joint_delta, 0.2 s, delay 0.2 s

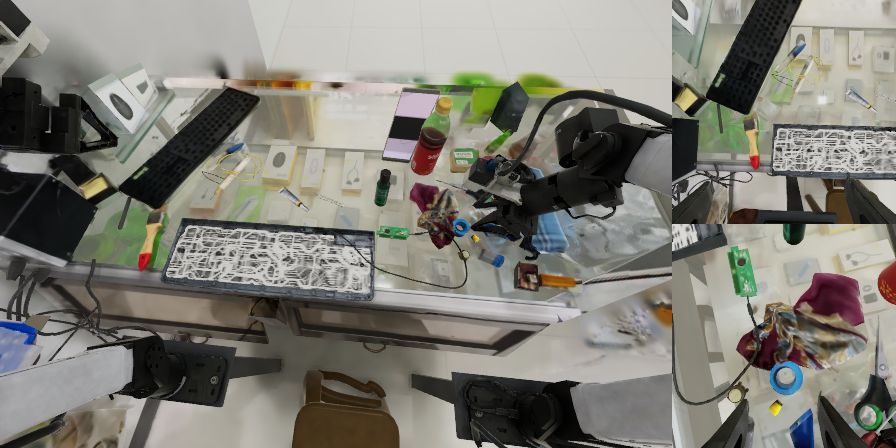R joints -4 100 66 -51 -31 -76, 329 -241 77, 12 51 -85, 97 -26 -2, 48. L joints 14 77 99 -85 5 12, 269 361 308, 47 3 -88, 2 -100 -2, 92. Camera 50 -9 555, 45 8 -89, 10 -99 -4

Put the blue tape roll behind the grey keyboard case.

R511541455592504513501
